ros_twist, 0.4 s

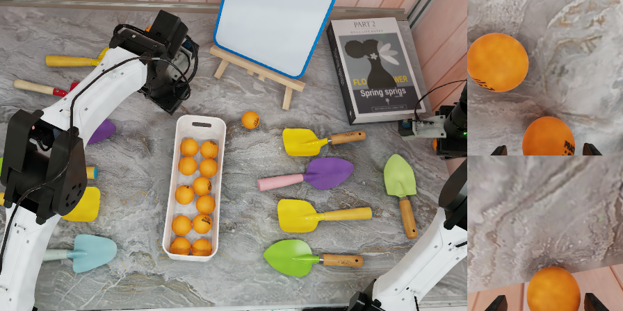R 367 -561 34, 2 -24 -97, 98 -17 6, 55. L 480 55 35, 23 -12 -96, -60 -80 -5, 57. Camera -4 0 856, 38 -10 -92, -4 -100 9

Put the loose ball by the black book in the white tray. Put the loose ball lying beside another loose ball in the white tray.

right_twist: {linear: {x: 0.005, y: 0.001, z: -0.024}, angular: {x: -0.01, y: -0.01, z: 0.00}}
right_gripper: {position: 0.047}
left_twist: {linear: {x: 0.005, y: -0.001, z: -0.022}, angular: {x: 0.00, y: 0.00, z: 0.01}}
left_gripper: {position: 0.052}
